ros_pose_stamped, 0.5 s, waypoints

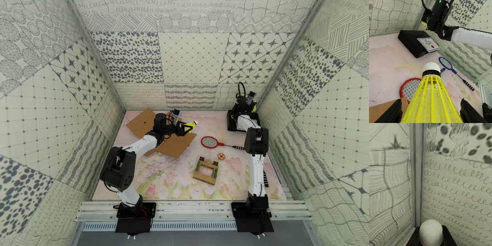R 646 -464 198, 50 -86 -5, -86 -51 9, 24. L 400 26 226, 34 -92 -19, -77 -39 51, 64. Camera -94 53 859, 63 0 -77, 0 -100 0
right_pose: {position: {x: 0.6457, y: -0.4640, z: 0.1980}, orientation: {x: 0.644, y: -0.330, z: 0.582, w: 0.371}}
right_gripper: {position: 0.0237}
left_pose: {position: {x: 0.4003, y: 0.0260, z: 0.2262}, orientation: {x: 0.729, y: -0.255, z: 0.405, w: 0.490}}
left_gripper: {position: 0.0637}

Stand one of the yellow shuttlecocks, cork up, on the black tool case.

right_pose: {position: {x: 0.6420, y: -0.4822, z: 0.1679}, orientation: {x: 0.602, y: -0.376, z: 0.589, w: 0.387}}
right_gripper: {position: 0.0176}
left_pose: {position: {x: 0.4000, y: 0.0262, z: 0.2262}, orientation: {x: 0.729, y: -0.255, z: 0.404, w: 0.490}}
left_gripper: {position: 0.0583}
